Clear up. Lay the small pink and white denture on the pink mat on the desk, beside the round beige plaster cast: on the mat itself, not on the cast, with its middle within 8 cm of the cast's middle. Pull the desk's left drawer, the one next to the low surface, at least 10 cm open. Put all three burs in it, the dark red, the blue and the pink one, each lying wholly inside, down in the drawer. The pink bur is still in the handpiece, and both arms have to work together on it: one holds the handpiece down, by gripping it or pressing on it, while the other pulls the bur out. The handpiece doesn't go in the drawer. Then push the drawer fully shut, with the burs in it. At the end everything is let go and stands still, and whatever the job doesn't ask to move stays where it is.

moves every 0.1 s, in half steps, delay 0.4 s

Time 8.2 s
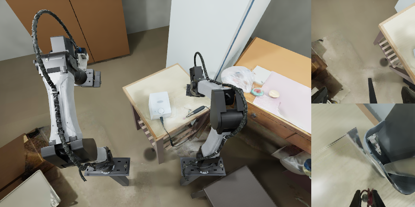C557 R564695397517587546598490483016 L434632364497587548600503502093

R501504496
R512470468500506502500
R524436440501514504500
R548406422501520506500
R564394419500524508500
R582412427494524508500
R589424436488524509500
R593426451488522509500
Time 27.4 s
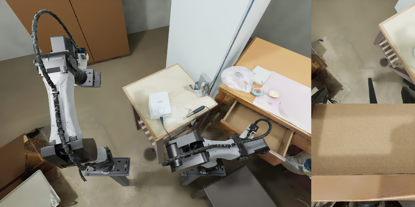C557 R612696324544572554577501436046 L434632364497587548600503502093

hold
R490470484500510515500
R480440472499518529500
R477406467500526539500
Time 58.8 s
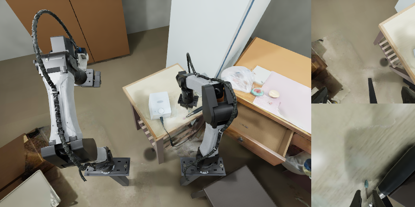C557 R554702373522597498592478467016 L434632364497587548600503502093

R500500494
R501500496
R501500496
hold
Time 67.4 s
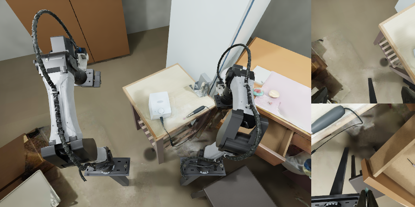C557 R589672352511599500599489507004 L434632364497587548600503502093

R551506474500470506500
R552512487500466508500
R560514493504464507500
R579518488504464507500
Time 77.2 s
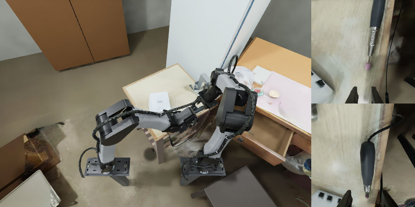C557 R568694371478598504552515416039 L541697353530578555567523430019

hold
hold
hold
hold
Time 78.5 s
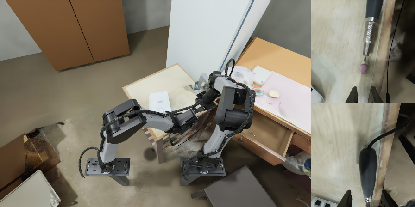C557 R567699372479598504551515415039 L542704354527580553566525429019

R502520501 L518500522
R502520500 L516502521
R502514500 L512502515
R501508498 L509502510
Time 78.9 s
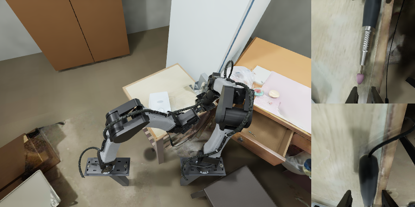C557 R568702372479598505551515415039 L545705355529579554566525429019

R502504500 L506502507
R501504498 L506502507
R501504496 L504502507
R501504496 L503502505
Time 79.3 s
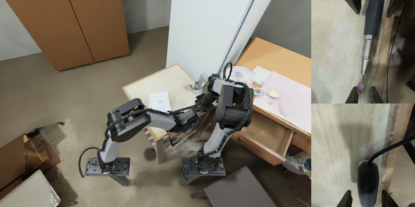C557 R568705372479598505551516415039 L547705357530577556567524430019

R501502496
hold
R501502498500500500493 L500502498499500502493
R501500498500500500493 L498502499499500502493
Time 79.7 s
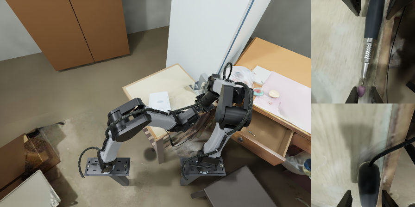C557 R568705372479598506551516415039 L547705358531577555567524429019

R502500500500500500486 L498502499499500502490
R502498501500500500486 L498500499500500502492
R500498502500500500486 L498500499500500500494
R500498502500500500487 L498500500500500500494
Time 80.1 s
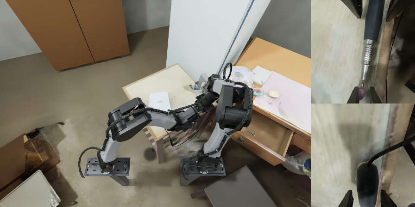C557 R568705372479598505551515415032 L548705358531578554566523429012

R500498502500500500493 L498500499500500500495
R500498502500500500493
R500498502500500500493
hold
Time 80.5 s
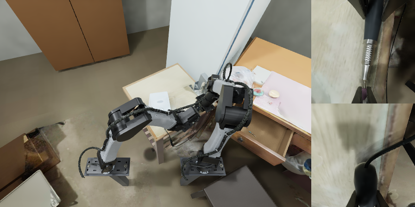C557 R568705372479598505551515415022 L547705358531578554566523429008

hold
hold
L488500493
L476500486
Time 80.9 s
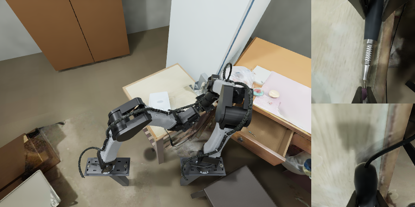C557 R568705372479598505551515415022 L547705358531578554566523429008

L478500485
L473498484
R504498507 L469498483
R504498509 L464498482
R507498511 L467498486499496504493
R512498513507502496490 L466498488500496506493
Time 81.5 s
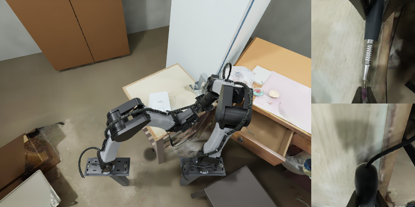C557 R567705371479598503551514415022 L547705358533577555566523428008

R514498515509502496490 L464498487500496506493
R514498515507502494490 L459498484498496507493
R515498517509502494490 L456500480498496509493
R517500518509502494490 L458502482499494511493
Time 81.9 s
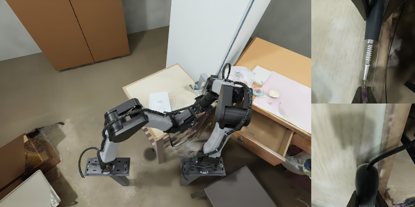C557 R566705370477597501552513415022 L545705356534577554566522428008

R518500520510502491490 L461502485499494511493
R507498511505500497490 L475498490498496507493
R493500498 L481500490499496504493
R489500490 L483500492
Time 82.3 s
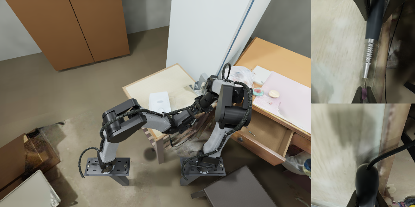C557 R566705370476597501551513415021 L543705355535576554566521428008

R489500488 L485498491
R491500488 L488498495
R491500488 L495498497
R491500490
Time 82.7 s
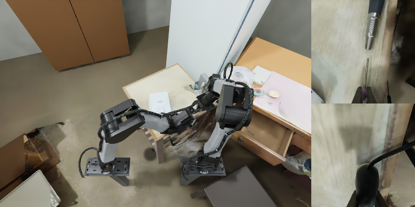C557 R569705373480598506551516415021 L541705355532578554566522429008

R492500492
R492500492
R492500492
R494500491
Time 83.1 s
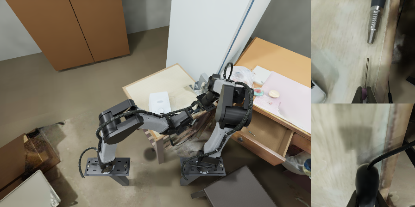C557 R569705373480598506551516415021 L539705354530578554567523429008

R496500491
R498500492
R498500492
R498500492
R499500494
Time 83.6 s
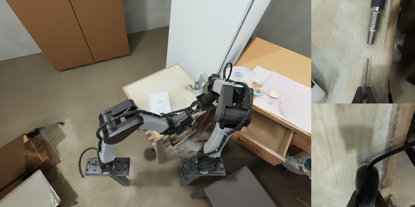C557 R568705373480598506551516415021 L539705354530578555567523430008

R501500496
hold
hold
hold
hold
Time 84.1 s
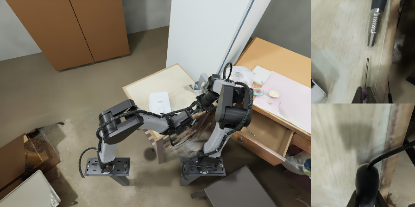C557 R568705372479598505551515415021 L539705354530578555567523430008

hold
R502500501502500500519
R500500502502500500519
R500500502502500500513
R501498506
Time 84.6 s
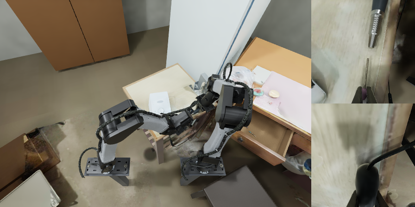C557 R568705372479598505551515415021 L539705354530578555567523430008

R501498506
R501498506
R497472503513500509500 L502480501487502491493
R492444500524502521500 L503462503473502482493
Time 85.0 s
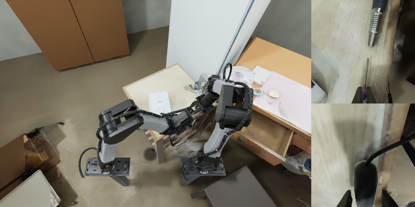C557 R568705371479598504551514415039 L539705354530578555567523430007

R474436488533502531500 L507446511462502475493
R455440477538500536500 L518430520456500466493
R444446475537498540493 L534422526457500460493
R447440487538498542493 L540422527454502458493
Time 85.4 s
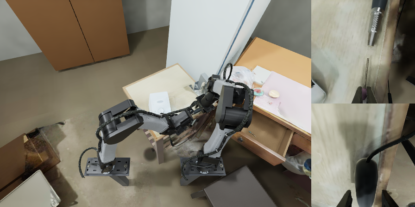C557 R567704371477597507550517415039 L538705353531580552567522429007

R460434504537498538486 L541434522458504463493
R468438510533498533487 L537444517463504468493
R471448509528496528491 L536458511468504473493
R477458508522496523500 L529474509472504478493
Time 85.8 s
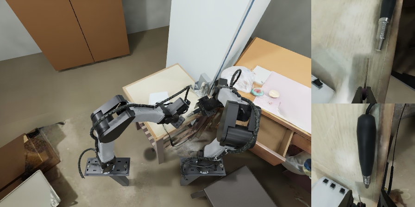C557 R562694365463590523544539419034 L537699357538585536570499428007

R484472508517496518500 L524486506480504485493
R490482509511496512500 L524492512482502486493
R494492510508498508500 L525492518484502486493
R496496509507498504500 L527490526483502484493
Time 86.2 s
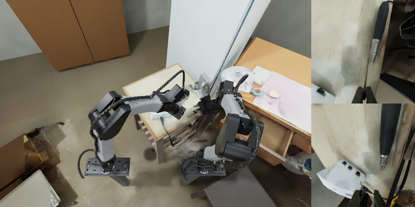C557 R558685364451579536536556425019 L541691360550584522569478431007

R498496509507498502500 L526490528483500482493
R499496511507498502500 L525490526485500481493
R501496510505498503500 L527488524485502481493
R500498508 L526486520490502484493
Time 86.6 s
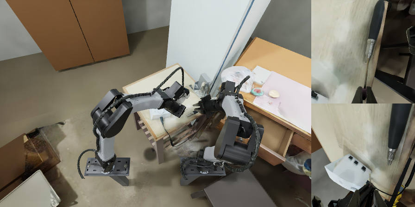C557 R557683364447576538533560428019 L542691360552584514567469433007

R501500504 L523486517495502487493
L520486513497502488493
L518486514498502490493
L519486516499500490493
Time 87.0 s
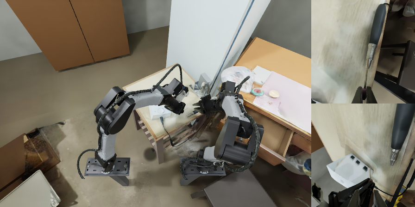C557 R556682365446574540533562429019 L543692363556583508566461436007

L517486516500500492493
L514490515500500492493
L511492512502500493493
L508496506
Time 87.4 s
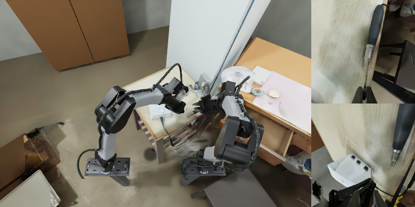C557 R556682365445574540533563430019 L544692363557582506565459437007

L505496503
hold
hold
hold
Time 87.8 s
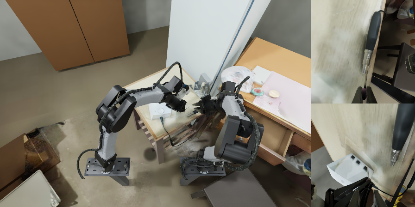C557 R556683365445574540533563429019 L545691364560580505564456437007

hold
hold
hold
hold
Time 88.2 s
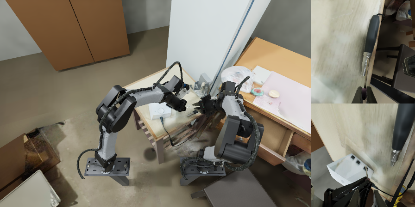C557 R556683365445574540533563430019 L546690365561579506564456437007

R489514507
R483526513
R479532516
R482532509
R486532508
R489530507
R487530505
R488530503
R488528503
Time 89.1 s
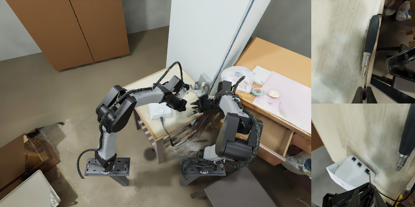C557 R554685368444573540534564431019 L546690365561579506564456437007

R490528502
R490528502
R494524500
R495518497
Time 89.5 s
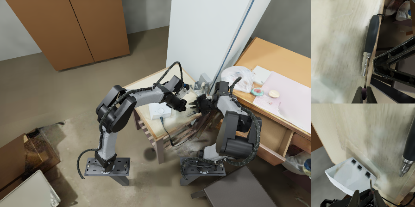C557 R552687369444573540533564431019 L546690365561579506564456437007

R497516495
R496516493
R496516493
R496516491
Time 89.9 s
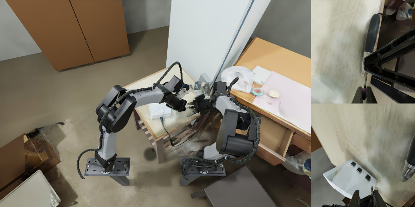C557 R551689371445573541533564431019 L546690365561579506564456437007

R498512492498500499495
R499506496500500498495
R500502500500500498492
R500500500500500498493
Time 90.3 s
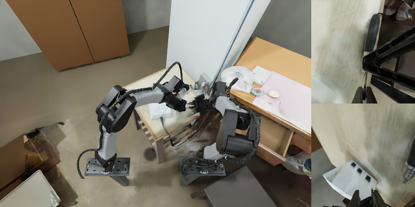C557 R551690370445573541533564430019 L546690365561579506564456437007

R500500500500500500495
R500500500500500500495
R500498500500500500495
hold
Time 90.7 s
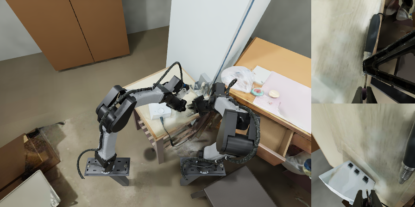C557 R551691370446574540533563429010 L546690365560579506564456437007

hold
hold
R500498500500500502506
hold
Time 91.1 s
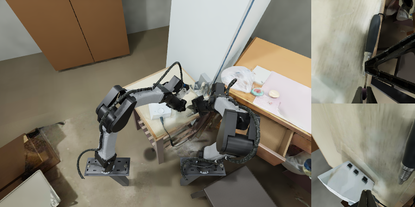C557 R551691370446574540534562430002 L545690365560579506564457437007

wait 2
L500500500498500500517
L500500500498500500517
L502500500498500500513
hold
L502498501
L503496503
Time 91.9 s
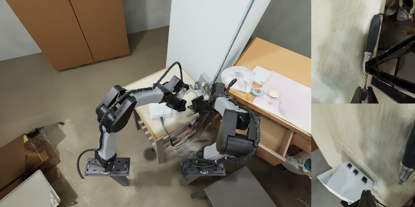C557 R551691370446574540534562430001 L545691365560580506564457437016

L488472501
L473446499
L470436497
R528470497489510497500 L463408499505502495500
